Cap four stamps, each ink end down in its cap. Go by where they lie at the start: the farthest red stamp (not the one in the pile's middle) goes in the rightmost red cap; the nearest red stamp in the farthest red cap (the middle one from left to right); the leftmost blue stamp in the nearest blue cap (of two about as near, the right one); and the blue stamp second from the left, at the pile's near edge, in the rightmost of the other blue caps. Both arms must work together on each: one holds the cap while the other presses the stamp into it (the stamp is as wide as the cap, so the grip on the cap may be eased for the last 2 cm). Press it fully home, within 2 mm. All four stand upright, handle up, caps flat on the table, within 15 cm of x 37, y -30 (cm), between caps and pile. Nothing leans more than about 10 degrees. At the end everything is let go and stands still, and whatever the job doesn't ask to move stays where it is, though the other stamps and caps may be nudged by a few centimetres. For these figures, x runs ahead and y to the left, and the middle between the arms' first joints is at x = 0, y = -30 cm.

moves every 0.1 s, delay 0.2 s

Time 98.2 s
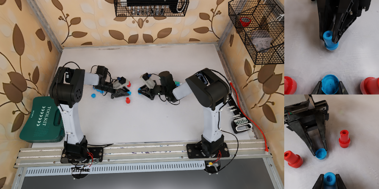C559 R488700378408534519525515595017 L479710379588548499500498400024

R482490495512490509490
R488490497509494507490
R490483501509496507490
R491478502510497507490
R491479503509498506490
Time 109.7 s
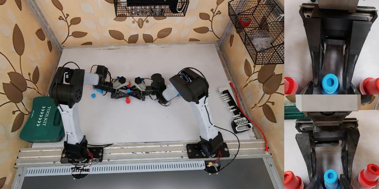C559 R476704376402520509510504599030 L479709379588547499500498400049

R527475501503500502500 L490458501
R528462501503499502500 L482459500
R522453500504498502500 L475465499
R513459498504499501500 L476482496497498500500
R509470495502500499500 L482493493496497501500
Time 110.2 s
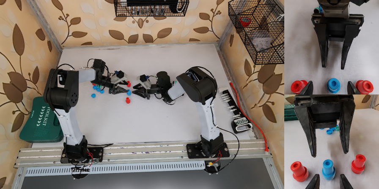C559 R485695378403520512513505599030 L476694381588547501500502400049

R522489492498511490500 L483499494497484500494
R537501492495523482500 L478502497498471500494
R556504493492537474500 L469502505499454500500
R567503497490546469500 L463498523502441501500
R575509498483552467500 L459496534504433502500
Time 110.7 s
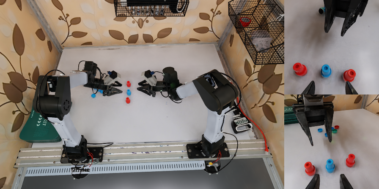C559 R495686374409532526529505595030 L468693374587548516521495402044

R581517496476556467500 L454493540505427501500
R588526493467558469500 L451490541506424500500
R592528489462560472500 L448489537506423499500
R591519487461559477500 L442489533507421499500
R589512483462558482500 L437489528507419500500
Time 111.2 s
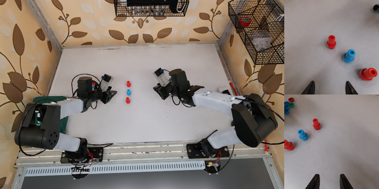C559 R523686371461573556585504553030 L455695378543553573587498450044

R576515483469547487500 L434491521507420501500
R560523483474537491500 L433492516507423501500
R539534486482522494500 L444502511506438502500
R523536493489513496500 L455513503505453503500
R511527499496506498500 L469523496504469504500
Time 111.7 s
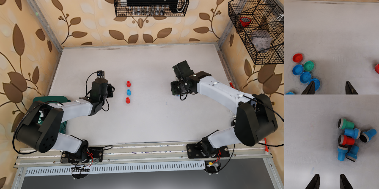C559 R546692368497592538600501505030 L440694384480552583597498524044

R506519503499503499500 L480525496504480504500
R502508508 L487514499505487503500
R501503510503501500500 L490505501507490502500
R501503509 L490499501506492502500
R502503507 L490499500505493503500
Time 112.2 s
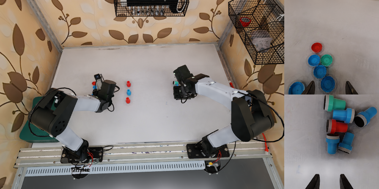C559 R548697366499594535600500503030 L437702383466552578592500539044

R502504507 L490501499504494504500
R502504506 L490501499504494504500
R502504506 L490502498503494504500
R502504506 L490502498503494504500
R502504506 L490503497502494504500
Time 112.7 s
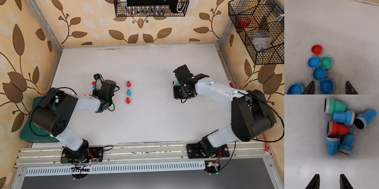C559 R548697367499593536600500503030 L437701383466551579591498540044

R502504506 L490503497502494504500
R502503505 L490503498502494504500
R501501504 L490503498502495505500
R501500502 L490503497502495505500
L490503497502495505500
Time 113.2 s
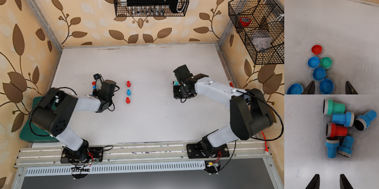C559 R548698368500593536600500502030 L437701383466551579591498541044

L490503498502495505500
L490502498502495505500
L490502498502495505500
L490502498502495505500
L490502498502495504500
L490502498502495504500
L491502498502495504500
L492501498502495504500
L492501498502496504500
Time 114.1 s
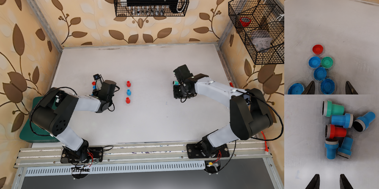C559 R548698368500593537600499502030 L436701383465550579591498542044

L493501498502496503500
L493501499502496503500
L493501499502496503500
L493501499502496503500
L493501498502496503500
L492501498502496503500
L492501498502496503500
L493501498502496503500
L493501499502496503500
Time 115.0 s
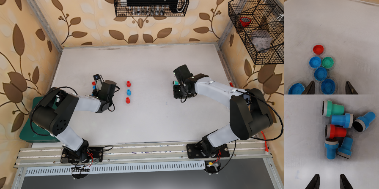C559 R548698368500593537600499502030 L436701383464550579591498542044

L493501499502496503500
L493501499502496503500
L493501499502496503500
L493501498502496503500
L494501498501497503500
L495500498501497502500
L495500499501497502500
L495500499501497502500
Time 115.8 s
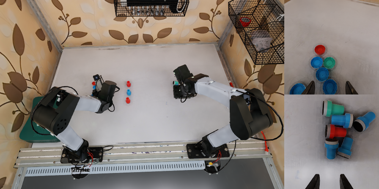C559 R548698368500593537600499502030 L435701383463549579590499543044

R500503501500501500509 L496502499501498502500
R500505502500502500509 L496505500501498502500
R501511503500503500505 L496511500501498502500
R502516504500504500500 L496517500501498502500
R502519503500503501500 L496519500501498502500
R501519503501503501500 L497518501502498501500
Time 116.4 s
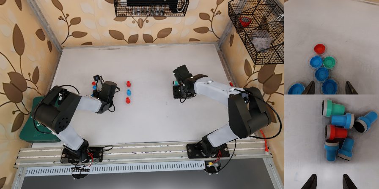C559 R548701369501593536600498501039 L435705383463549578590500543044

R499518504502502501500 L497514502503498501500
R497517504502502501500 L497510502503498501500
R497515505502502502500 L497503501503498501500
R498512504503502502500 L496500499
R499506504502501501500 L496500497
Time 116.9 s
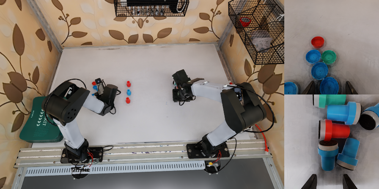C559 R549709369502594535600498500039 L435710384462548579590499544044

R499503500 L496500497
R500502502 L496500497
R501502505 L496500497
R501502508 L496500497
R501502509 L496500497
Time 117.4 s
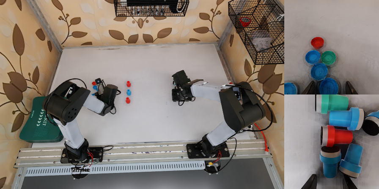C559 R548709371501593538600500499039 L435710384462548579590499544044

R500502506 L496500497
R500502503 L496500497
R500502500 L497500498
R500502500
R500502500
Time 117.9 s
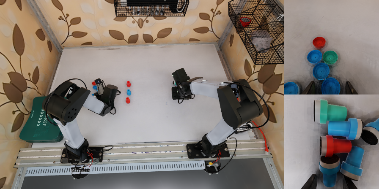C559 R549709373501593538600499498039 L435710383461548579590500544044

R500502500
R500502500
R500502499
R500502499
R500502499
R500502498
R500502498
R500502499
